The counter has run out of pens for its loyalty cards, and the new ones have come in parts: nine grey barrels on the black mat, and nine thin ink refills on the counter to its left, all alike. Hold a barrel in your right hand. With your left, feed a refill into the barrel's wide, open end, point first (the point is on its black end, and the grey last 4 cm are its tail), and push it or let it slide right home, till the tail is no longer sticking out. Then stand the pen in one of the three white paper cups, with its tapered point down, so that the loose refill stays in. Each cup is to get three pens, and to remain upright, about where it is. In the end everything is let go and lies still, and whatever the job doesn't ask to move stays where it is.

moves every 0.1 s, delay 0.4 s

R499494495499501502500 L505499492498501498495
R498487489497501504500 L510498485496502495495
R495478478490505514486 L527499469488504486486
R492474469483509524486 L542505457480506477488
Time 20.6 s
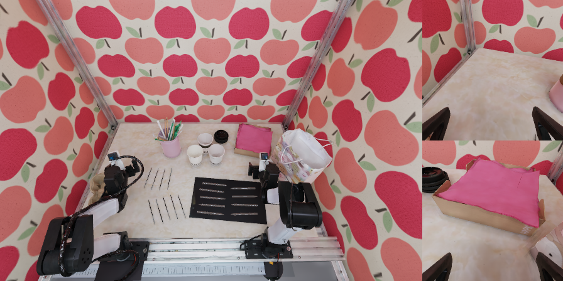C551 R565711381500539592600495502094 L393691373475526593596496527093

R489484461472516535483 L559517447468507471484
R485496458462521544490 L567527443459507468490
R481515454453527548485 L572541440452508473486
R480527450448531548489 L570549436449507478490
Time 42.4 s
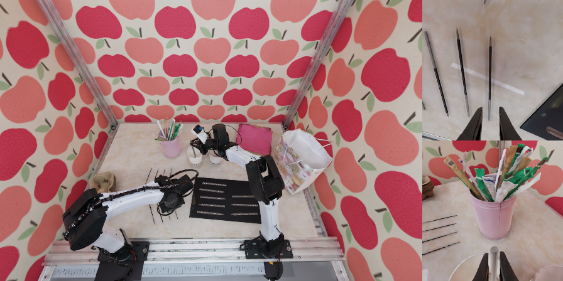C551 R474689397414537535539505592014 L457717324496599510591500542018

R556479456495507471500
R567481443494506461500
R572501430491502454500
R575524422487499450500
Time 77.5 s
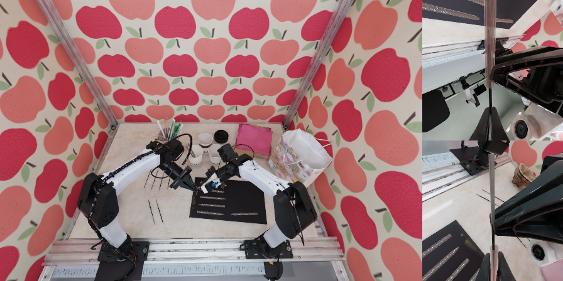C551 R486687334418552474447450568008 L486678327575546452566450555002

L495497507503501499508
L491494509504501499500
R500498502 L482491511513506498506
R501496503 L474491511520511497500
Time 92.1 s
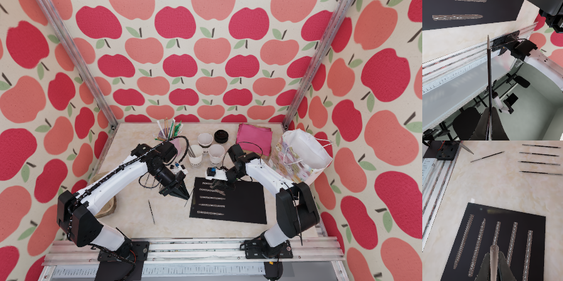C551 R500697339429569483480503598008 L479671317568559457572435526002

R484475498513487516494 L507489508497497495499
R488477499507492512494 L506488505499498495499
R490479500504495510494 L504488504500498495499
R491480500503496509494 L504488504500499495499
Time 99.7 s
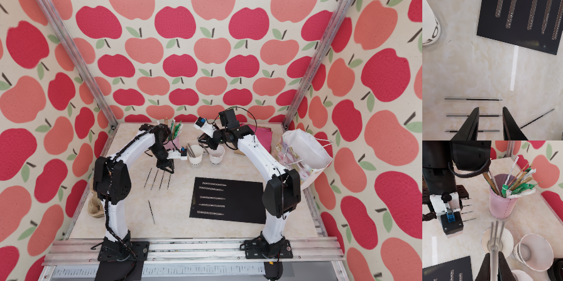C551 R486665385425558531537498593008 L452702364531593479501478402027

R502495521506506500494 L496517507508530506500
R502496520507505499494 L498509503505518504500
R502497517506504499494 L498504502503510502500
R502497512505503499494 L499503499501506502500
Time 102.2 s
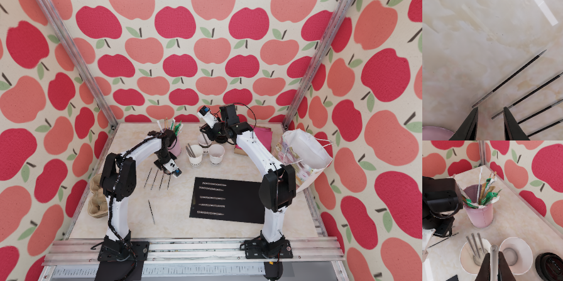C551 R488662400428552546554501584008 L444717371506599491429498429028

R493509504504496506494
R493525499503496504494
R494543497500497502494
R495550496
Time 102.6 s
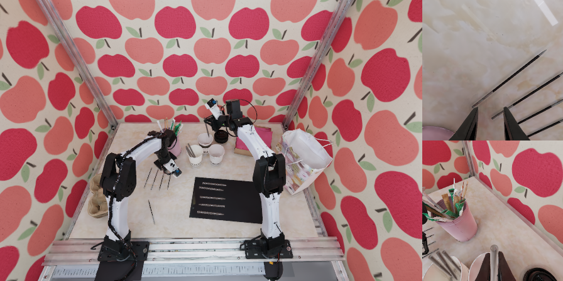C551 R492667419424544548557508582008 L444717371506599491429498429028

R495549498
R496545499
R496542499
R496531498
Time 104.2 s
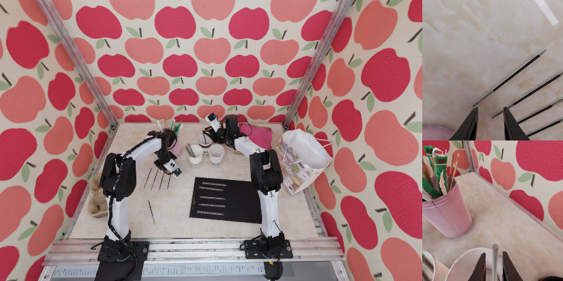C551 R491690419421538548555507584015 L444717371506599492429498429028

R517466434486505484500
R510478420483503477500
R503498410478500473500
R500520404476497469500
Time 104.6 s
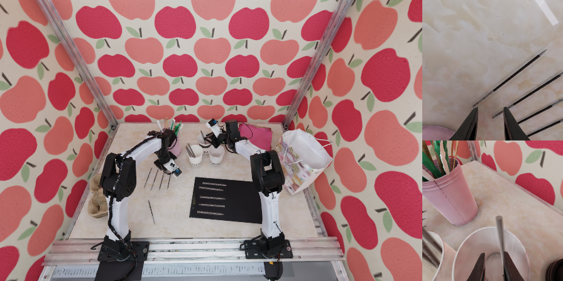C551 R493695412422545544555514582020 L444717371506599492429498429028

R504532403475495466500
R508534404478491464500
R510530405481488463500
R511528407485484462500
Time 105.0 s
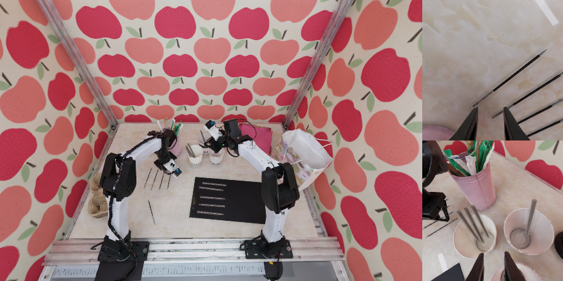C551 R492684390431562538557515580021 L444717371506599492429498429028

R512527409488481461500
R513528414491477458505
R515531419494473456505
R517538432496473457500
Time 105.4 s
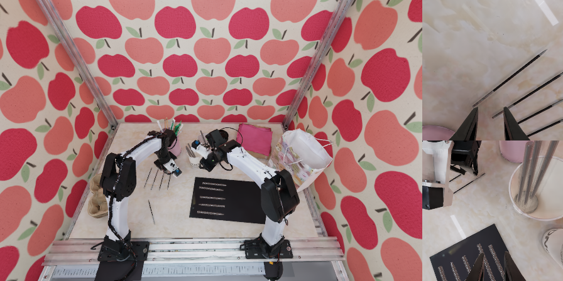C551 R487695362452586514552515584021 L444717371506599492429498429028

R520542443499474459500
R523533463501481468500
R522523479502486477500
R522509493502493485500
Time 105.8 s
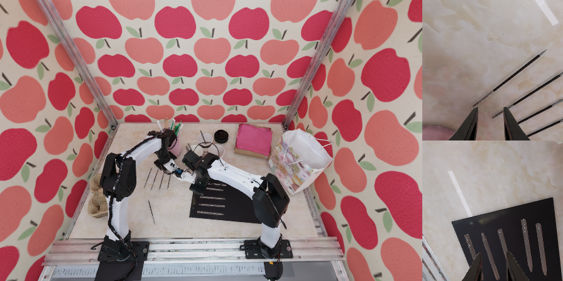C551 R483705334483599498531507595026 L444717371506599492429498429028

R522502498501496488500
R521500497500497490500
R521500497499497490500
R520500496499497490500
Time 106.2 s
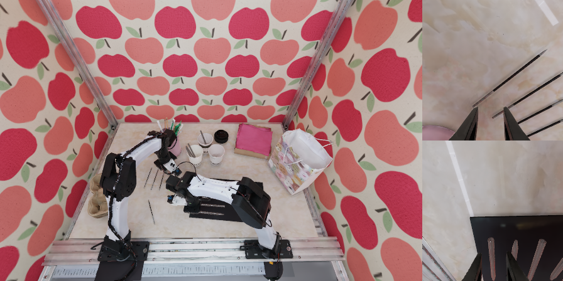C551 R483716321508600497513502599026 L444717371506599492429498429028

R520500496499497490500
R519500495499498491500
R516500496498499493500
R511500497498499495500
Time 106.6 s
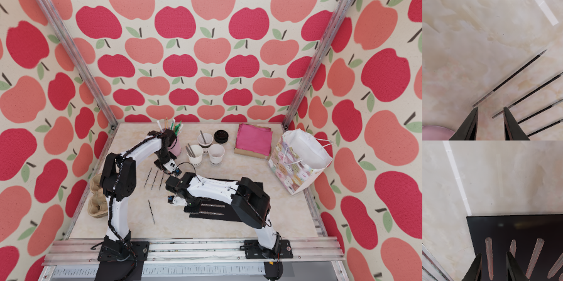C551 R484717321509600499512500599026 L444717371506599492429498429028

R506500498499499497500
R502500498
hold
hold
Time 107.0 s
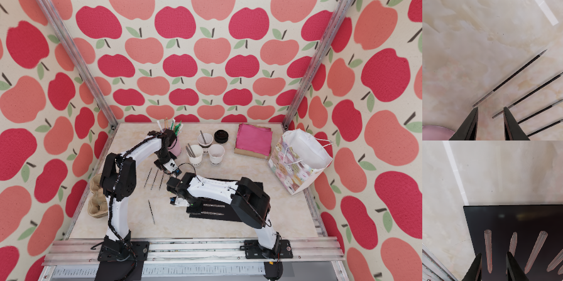C551 R487717321516599498511500599026 L444717371506599492429498429028

hold
hold
R499503498 L503504496
R499506496 L505507493500502500500
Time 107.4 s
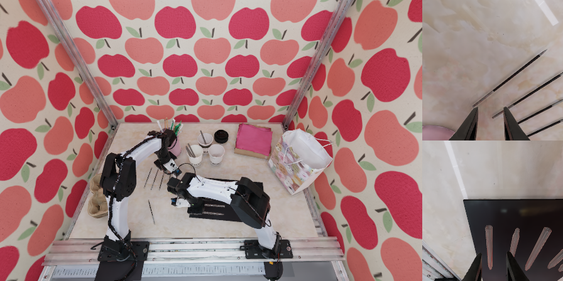C551 R489717320518598498510500600026 L444717371506599492429498429028

R499511495 L506514491
R496515495 L505518490
R494515498 L504518494
R493515500501501503500 L502515498
R493510501501501503500 L502511500
R493507501501501503500 L501509500
R493504501501501503500 L501507499
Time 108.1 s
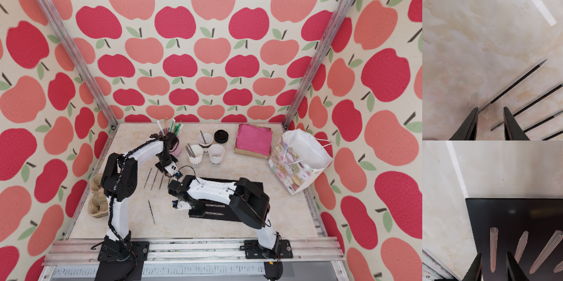C551 R490720319520598497509501600026 L446721369505599490428497431028

R494503501501501503500 L500507497
R495503500 L500507496
R496502500 L500507495
R495502500501501502486 L500506496
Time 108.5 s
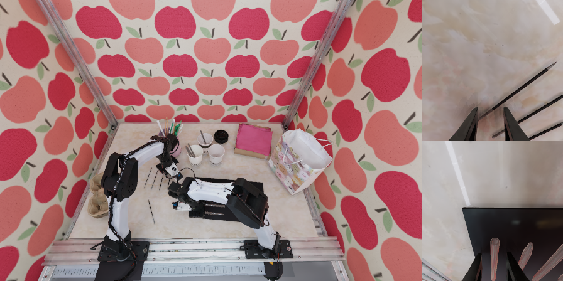C551 R490723319520598497509501600026 L446723369506599492428499431028

R495501500501501502486 L500507495
R496501500500501502480 L500505496500500500496
R497501500500501501488 L500503498
R498501500500501501494 L501503498500500500491
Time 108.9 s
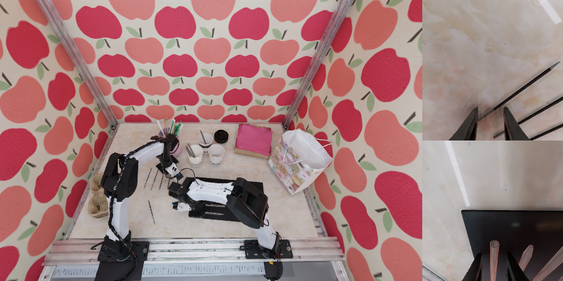C551 R490723319519598498509501600023 L446723370506600492428499431028

R499501500500501501494 L501503499500500500493
R499501500500500501494 L502503500500500499490
L502504500501500499493
L502504500501500499491
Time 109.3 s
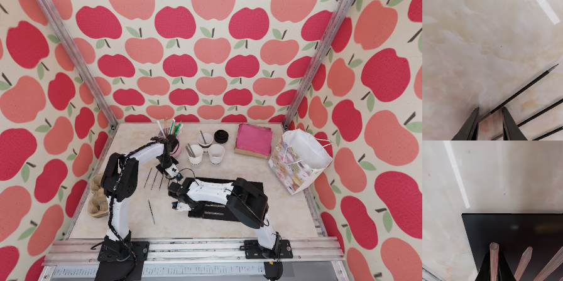C551 R489723319518598498509500600008 L446724369506599492428498431024

L501504500500500500494
L501505500500500500489
L500505499500500500493
L498506498
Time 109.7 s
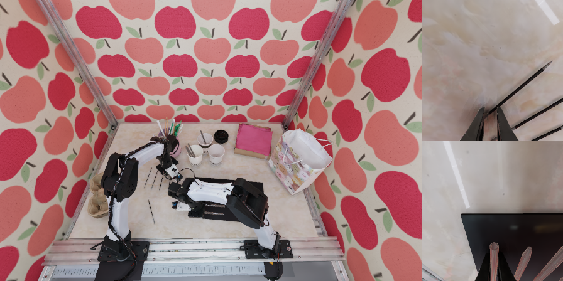C551 R489723319518598498509500600008 L446724368506599491428498431012

L497505498
L496504498
L496504498
L496504498
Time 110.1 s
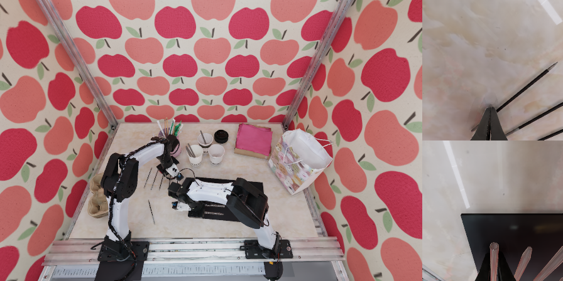C551 R489723319518598498509500600008 L447724369507599493427500431000

L496504497
L496504497
L496504497
L497503497499500502530
L497503497499500502530
L498500499500500501520
L501496505
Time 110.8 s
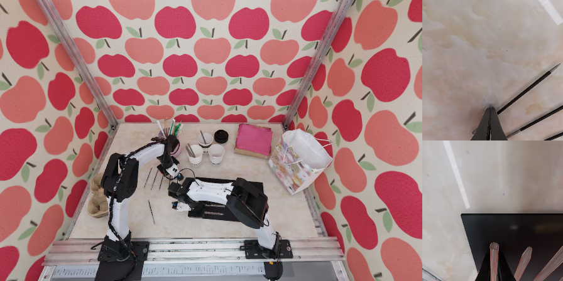C551 R489723319518598498509500600008 L447724369508599493427501431000

L501490505
L502483505
L502480505
L502477505
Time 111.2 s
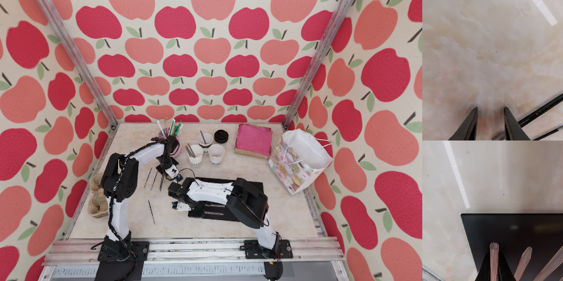C551 R489723319518598498510500600008 L446724367505599490427497431029

L502478505
L501481503
L501483503
L501484503
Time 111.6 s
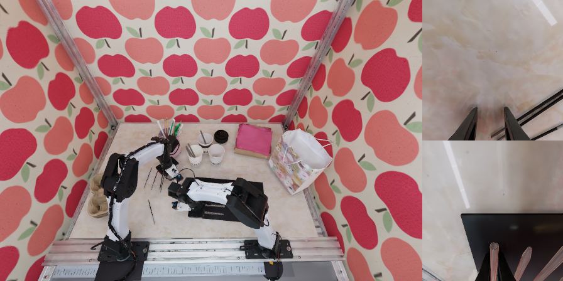C551 R489723319518598498510500600008 L446723367505599490427497431029

L502483504
L501484504
L502485504
L501488503
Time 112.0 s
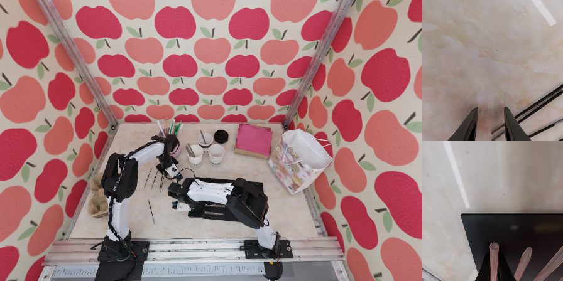C551 R489723319518598498510500600008 L446722367505599490427497431029

L501490502
L501493502
L501497501
hold
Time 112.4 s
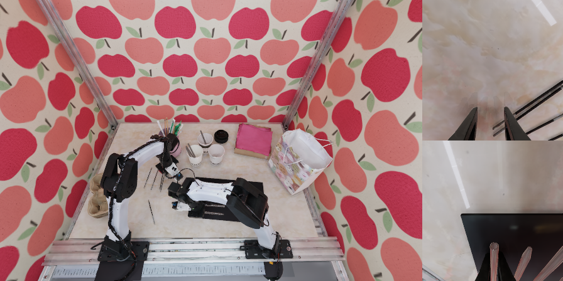C551 R489723319518598498510500600008 L446721368505599490427497431029

hold
hold
L499498500500493500500
L498496500500487501500
